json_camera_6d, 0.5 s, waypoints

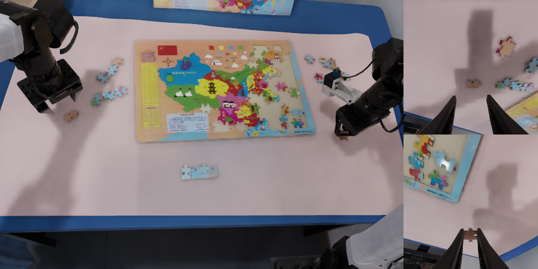R 338 -11 762, -12 43 89, 87 -39 31, 24. L -311 -69 705, -11 42 90, 75 -56 36, 53. Camera 700, 12 -41 -90
{"right": {"position": [0.338, -0.011, 0.762], "rotation": [-0.484, -0.812, 0.327, 0.866, -0.391, 0.311], "gripper": 0.024}, "left": {"position": [-0.311, -0.069, 0.705], "rotation": [-0.653, -0.715, 0.249, 0.749, -0.560, 0.356], "gripper": 0.053}}

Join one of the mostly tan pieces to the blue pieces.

{"right": {"position": [0.144, 0.024, 0.721], "rotation": [-0.859, -0.505, 0.079, 0.483, -0.751, 0.452], "gripper": 0.019}, "left": {"position": [-0.311, -0.069, 0.704], "rotation": [-0.652, -0.716, 0.251, 0.750, -0.558, 0.356], "gripper": 0.053}}
